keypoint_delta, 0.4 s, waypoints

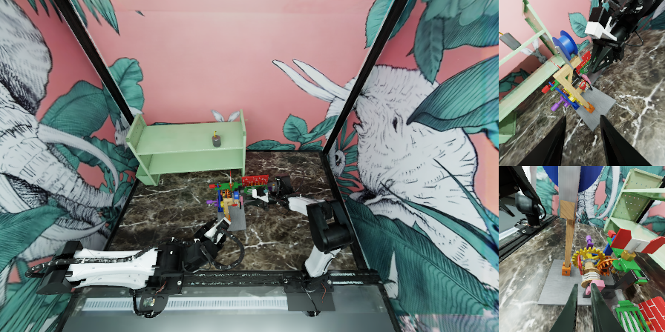R 12 759 410, -97 23 -3, -8 -18 98, 15. L -98 702 275, 38 40 84, 74 41 -53, 45. Camera 891, 2 77 63, 100 -2 0

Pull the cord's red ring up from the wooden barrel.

R493507509499483485498498477 L488512501515458512512483502
